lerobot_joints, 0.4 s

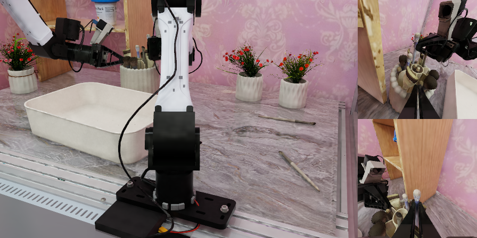R joints 23 128 80 46 -35 -2, 521 17 177, 54 84 -5, 84 -54 0, 7. L joints -8 119 61 42 55 -4, 468 96 132, 42 -89 -16, -84 -45 30, 4. Camera -438 -509 378, 84 38 -39, 41 -91 0
{"right_j1.pos": 22.9, "right_j2.pos": 127.8, "right_j3.pos": 79.8, "right_j4.pos": 45.8, "right_j5.pos": -34.6, "right_j6.pos": -1.8, "right_grip.pos": 7, "left_j1.pos": -8.3, "left_j2.pos": 119.3, "left_j3.pos": 61.3, "left_j4.pos": 41.9, "left_j5.pos": 55.1, "left_j6.pos": -3.9, "left_grip.pos": 4}

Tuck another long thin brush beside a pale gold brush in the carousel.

{"right_j1.pos": 22.9, "right_j2.pos": 127.8, "right_j3.pos": 79.8, "right_j4.pos": 46.0, "right_j5.pos": -34.7, "right_j6.pos": -2.0, "right_grip.pos": 21, "left_j1.pos": -8.3, "left_j2.pos": 120.2, "left_j3.pos": 61.1, "left_j4.pos": 40.3, "left_j5.pos": 55.1, "left_j6.pos": -4.1, "left_grip.pos": 5}
